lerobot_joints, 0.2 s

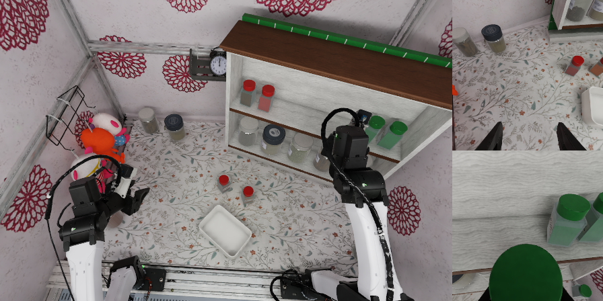R joints 7 76 100 -54 30 15, 351 -339 425, 82 -40 -41, -43 -90 2, 42. L joints 19 46 56 -53 34 28, 237 285 268, 75 -35 -56, -43 -91 -1, 57. Camera -91 -3 982, 57 2 -82, 5 -100 1
{"right_j1.pos": 7.3, "right_j2.pos": 75.9, "right_j3.pos": 99.9, "right_j4.pos": -54.1, "right_j5.pos": 29.8, "right_j6.pos": 15.2, "right_grip.pos": 45, "left_j1.pos": 19.0, "left_j2.pos": 46.0, "left_j3.pos": 56.1, "left_j4.pos": -53.0, "left_j5.pos": 34.4, "left_j6.pos": 28.4, "left_grip.pos": 61}

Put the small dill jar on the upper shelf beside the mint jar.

{"right_j1.pos": 7.0, "right_j2.pos": 75.9, "right_j3.pos": 101.0, "right_j4.pos": -53.1, "right_j5.pos": 29.0, "right_j6.pos": 15.0, "right_grip.pos": 30, "left_j1.pos": 19.0, "left_j2.pos": 46.0, "left_j3.pos": 56.1, "left_j4.pos": -53.0, "left_j5.pos": 34.4, "left_j6.pos": 28.4, "left_grip.pos": 62}
